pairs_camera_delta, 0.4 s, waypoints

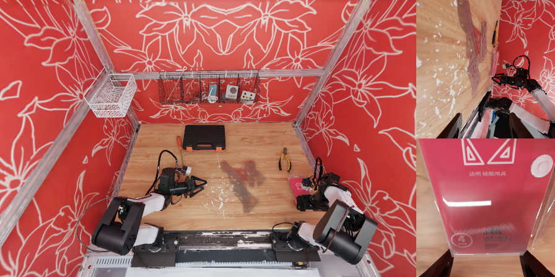R 482 337 834, 3 60 80, 100 -1 -2, 80. L -27 229 834, 92 -1 39, 27 -68 -68, 55. Camera 897, -2 -64 -77

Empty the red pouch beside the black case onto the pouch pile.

R: position x=-1 y=+1 z=+0 rotation rx=-0.2 ry=-0.2 rz=+0.1 grip=+13 | L: position x=+0 y=+0 z=+0 rotation rx=+0.0 ry=+0.0 rz=+0.1 grip=-1
